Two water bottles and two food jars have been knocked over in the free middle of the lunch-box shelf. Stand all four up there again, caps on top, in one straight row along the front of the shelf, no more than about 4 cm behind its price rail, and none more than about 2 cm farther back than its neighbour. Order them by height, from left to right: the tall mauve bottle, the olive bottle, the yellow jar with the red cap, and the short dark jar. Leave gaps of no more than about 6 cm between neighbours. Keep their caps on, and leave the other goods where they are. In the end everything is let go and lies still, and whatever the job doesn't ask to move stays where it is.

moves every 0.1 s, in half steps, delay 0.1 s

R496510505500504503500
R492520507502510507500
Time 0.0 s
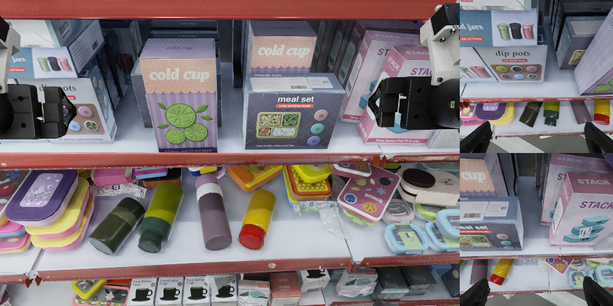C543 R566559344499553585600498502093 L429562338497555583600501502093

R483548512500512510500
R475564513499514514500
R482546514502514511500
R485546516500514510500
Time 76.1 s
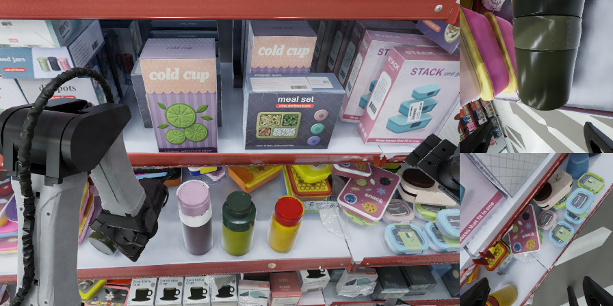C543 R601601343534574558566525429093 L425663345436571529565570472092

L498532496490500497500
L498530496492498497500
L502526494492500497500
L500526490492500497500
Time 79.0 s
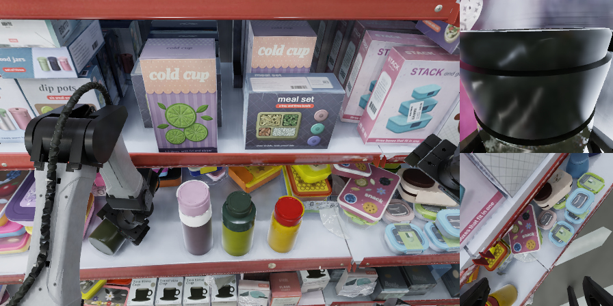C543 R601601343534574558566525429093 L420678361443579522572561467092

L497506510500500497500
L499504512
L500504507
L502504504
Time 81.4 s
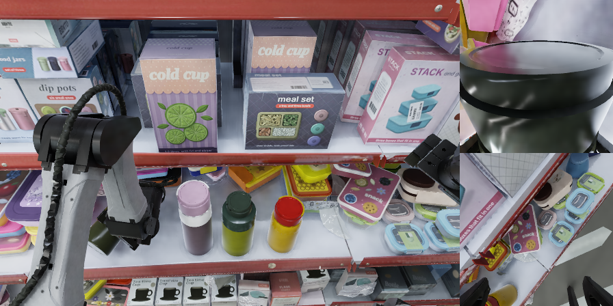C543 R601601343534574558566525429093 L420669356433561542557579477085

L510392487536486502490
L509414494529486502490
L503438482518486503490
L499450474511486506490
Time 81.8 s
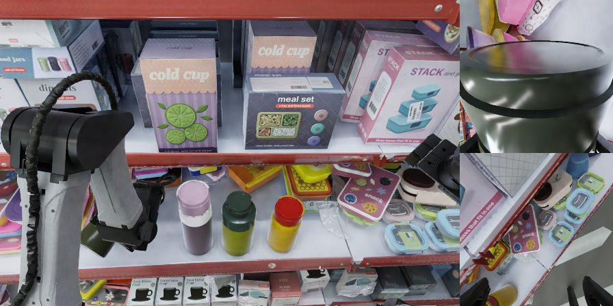C543 R601601343534574558566525429093 L423658351433558546559580485085

L500462480509490504490
L501466488509494504490
L503470492508496503490
L505472496506496502490
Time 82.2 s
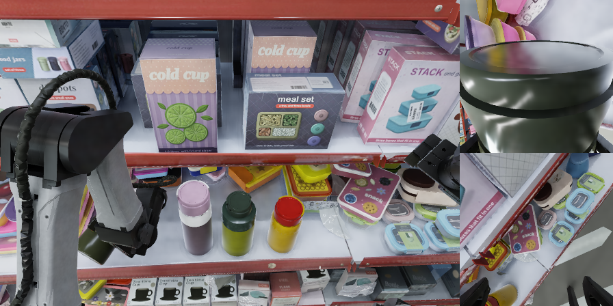C543 R601601343534574558566525429093 L424658346432560543559579484085

L508472499507498500490
L510472500508500499490
L508474503510498500490
L506472509510498500490
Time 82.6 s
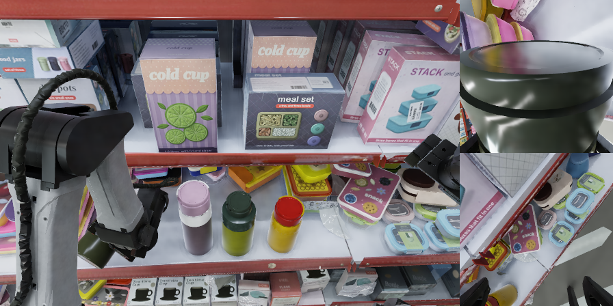C543 R601601343534574558566525429093 L424658344433562541560578481085

L505472514513498500490
L503470515514498501490
L502470517514498501490
L502468517514496501490
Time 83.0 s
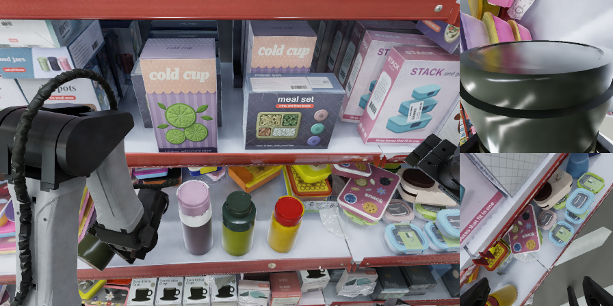C543 R601601343534574558566525429093 L425658343433562541560577480085

L501472516513496503490
L500482510509498502490
L496490502504498505490
L496494499
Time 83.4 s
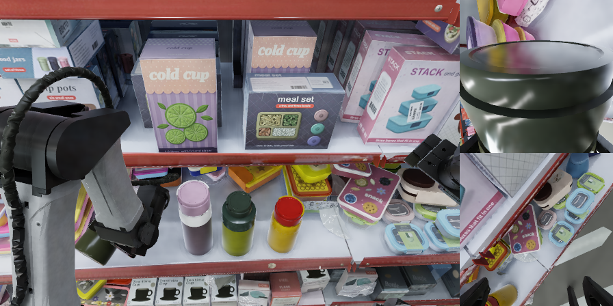C543 R601601343534574558566525429093 L426655345434561544561578484085

L496496499
hold
hold
L501492483497496500490
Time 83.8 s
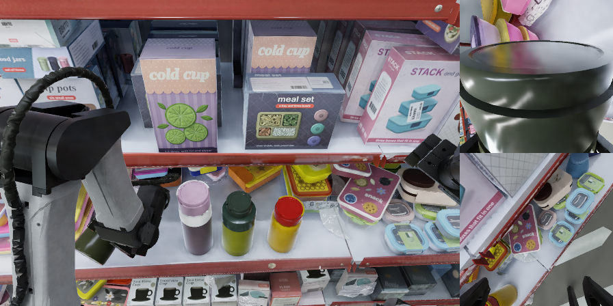C543 R601601343534574558566525429093 L425654345432559543560579485085

L503482467497492500490
L507470448494488501490
L510464434493486500490
L513458427492484501490
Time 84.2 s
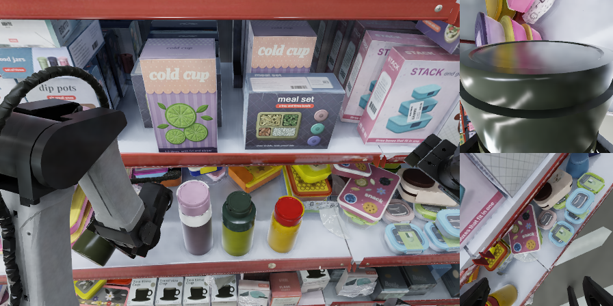C543 R601601343534574558566525429093 L427651342432559543560579488085

L515454421489484502490
L520446425489484502490
L524438433489484502490
L531430446489484502490
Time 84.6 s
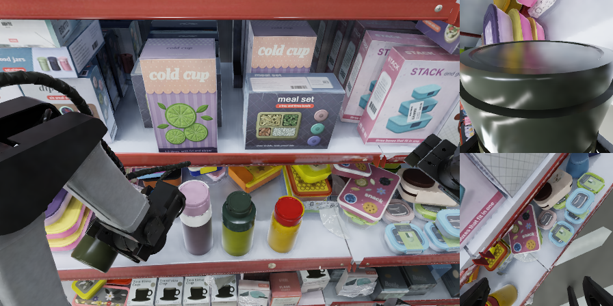C543 R601601343534574558566525429093 L432642334431561541563577491085

L538426454489484502490
L547420455487484500490
L549416452486482499490
L552428454486484499490
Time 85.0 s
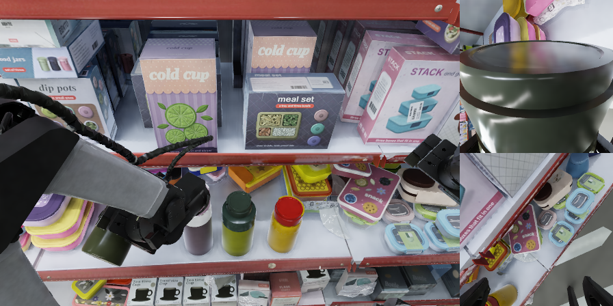C543 R601601343534574558566525429093 L443630333432561541566575497085

L554442456484486501490
L548456456480488503490
L550470460480490503490
L555480464482492501490
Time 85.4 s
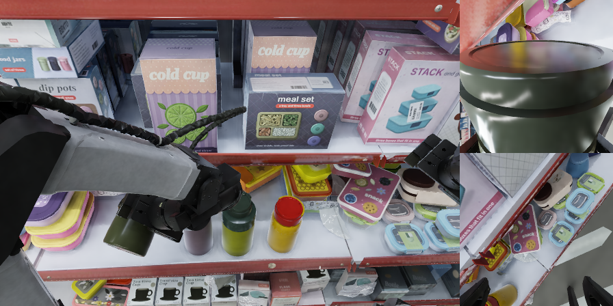C543 R601601343534574558566525429093 L456620333435564542571571501085

L561482466484496501490
L537490468485496503490
L538496474486496502490
L543502477484498501490
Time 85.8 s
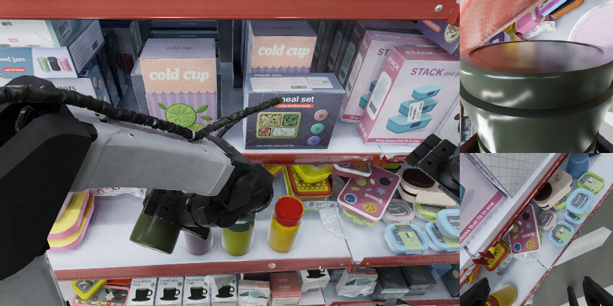C543 R601601343534574558566525429093 L468617332440566544575567501085

L562504482486500499490
L577510485489504494490
L575518487490504493490
L570524491492504491490
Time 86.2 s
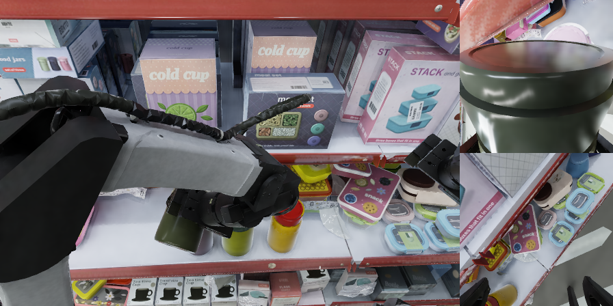C543 R601601343534574558566525429093 L481617333446569548579562500085

L552524492490502493490
L558524494493506490490
L565524494494508488490
L581526496495512484490
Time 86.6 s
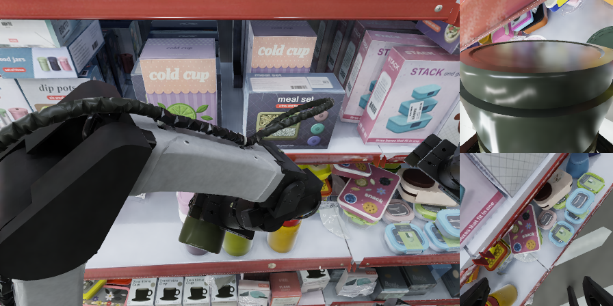C543 R601601343534574558566525429093 L491619334453572552583555499085

L564524496494510488490
L567524498495512486490
L570526501495514486490
L588528504496520482490
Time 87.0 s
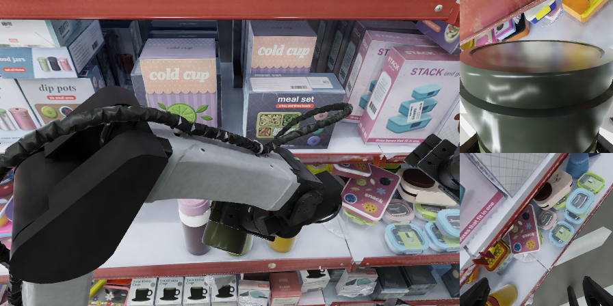C543 R601601343534574558566525429093 L502621335464574557589546496085

L570526501495516486490
L573526500497518485490
L580528501499520482490
L587530501500520480490
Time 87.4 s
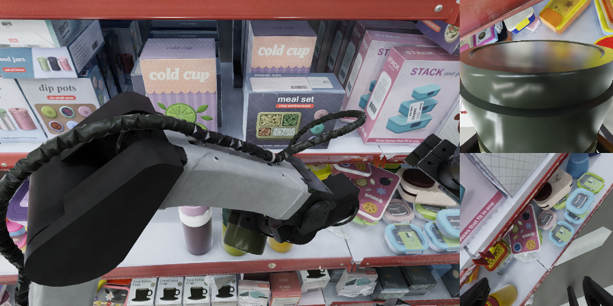C543 R601601343534574558566525429093 L513623336476574562592537491085

L597532501501524476490
L602536502502524474490
L593532503502524474490
L595534504503524472490
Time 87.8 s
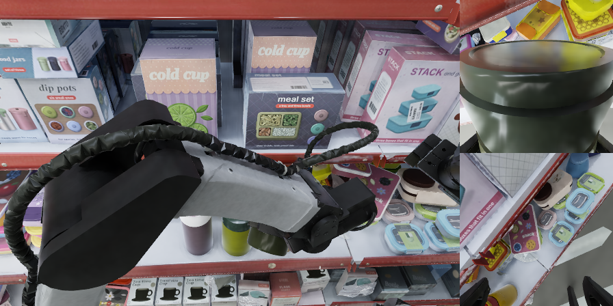C543 R601601343534574558566525429093 L525625337492573568595526484085

L598536504503526472490
L595536504504524475490
L601534506505526474490
L607530508507526470490
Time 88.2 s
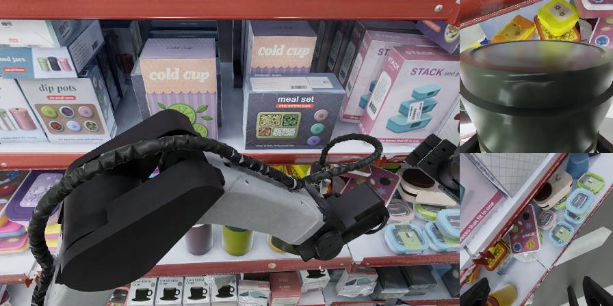C543 R601601343534574558566525429093 L538627338507569572596514477085

L607524511509526469490
L609526518510524470490
L612526525513522470490
L599520525511520473490
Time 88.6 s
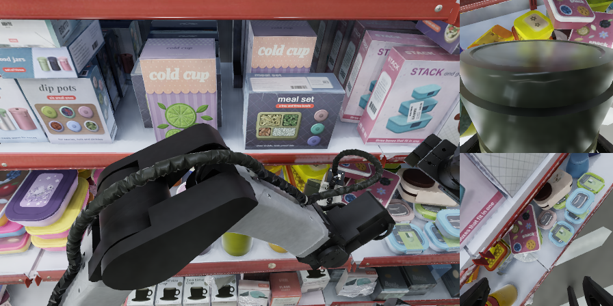C543 R601601343534574558566525429093 L549632340520564574595505470085

L599518535517514475490
L596518546521510476490
L583508543520508477490
L571520542525504481490
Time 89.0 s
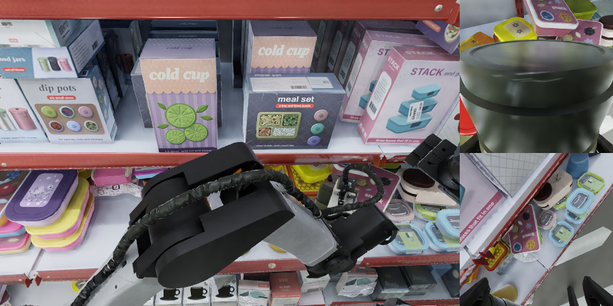C543 R601601343534574558566525429093 L559639344528557577594500466085

L565528540529502485490
L575530550537498481490
L569534555543498480490
L559524555549496479490
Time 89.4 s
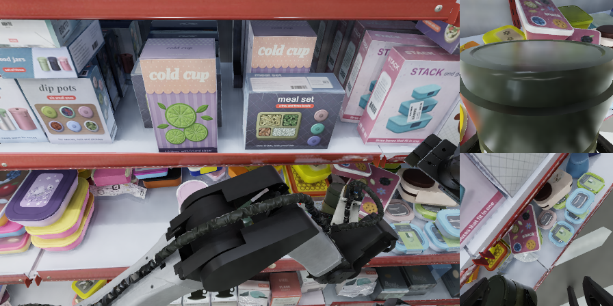C543 R601601343534574558566525429093 L566648350529546584594501467085

L552510554554496476490
L538498549558496474490
L527492543558496474490
L507492533551496476490
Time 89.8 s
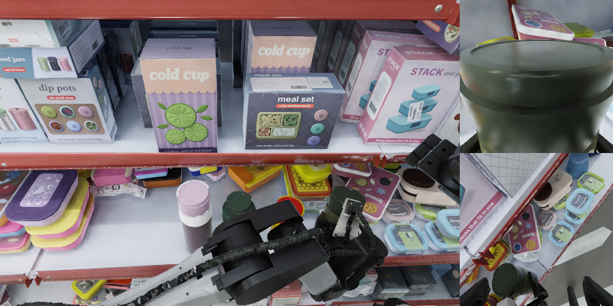C543 R601601343534574558566525429093 L572658357528524593595503471085

L493494530544498478490
L486502525533500483490
L486508525527502485490
L494502521520504487490
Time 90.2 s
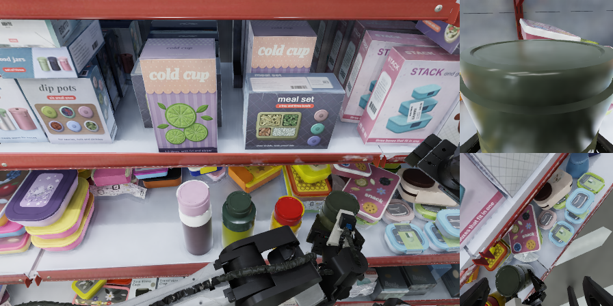C543 R601601343534574558566525429093 L570663359525507597597504475085

L502506514514506488490
L508508509510508490490
L512510507509510492490
L511516506508512493490
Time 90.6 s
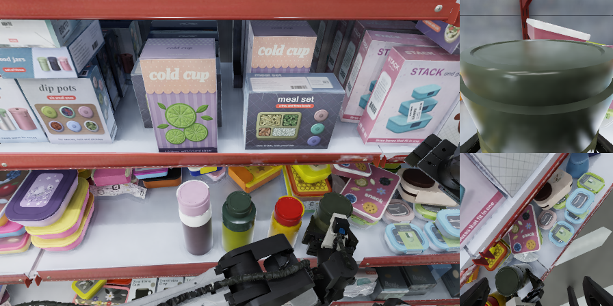C543 R601601343534574558566525429093 L568667361523502597597503477085

L511516506506512495490
L511516506505512496490
L512508507505512496490
L512506504502510497490
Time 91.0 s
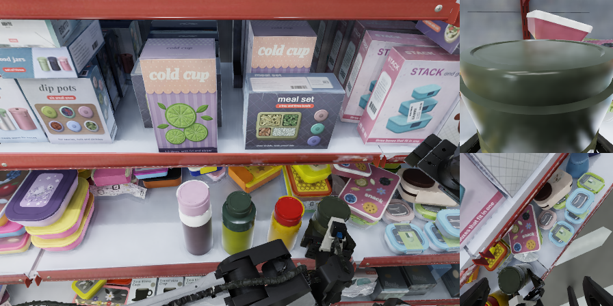C543 R601601343534574558566525429093 L568670361523502597597503477085

L510508503501508498490
L507512500500506500490
L510510500501508498490
L513508500502508497490
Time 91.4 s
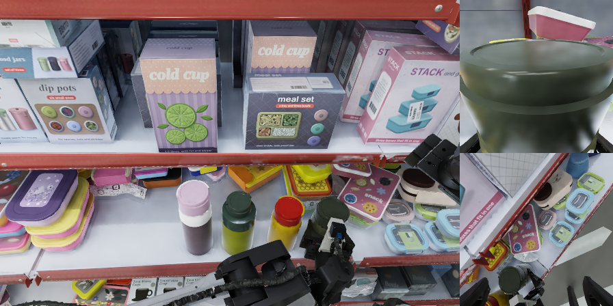C543 R601601343534574558566525429093 L567671361521502598598504479085

L513508500502510497490
L513508500502512497490
L513506500502512497490
L514508498502512497490
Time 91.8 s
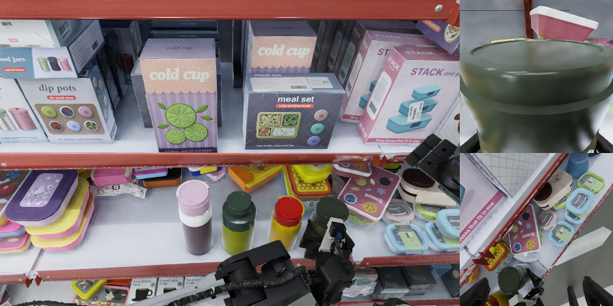C543 R601601343534574558566525429093 L567671361520502598598504480085

L514506498501512498490
L511506498501510498490
L508506499502508501490
L503506500
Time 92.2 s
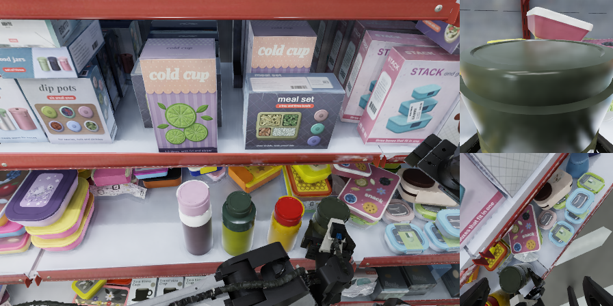C543 R601601343534574558566525429093 L568671361523501597597502477085

L500506500
L498506503
L496506502
L496506502
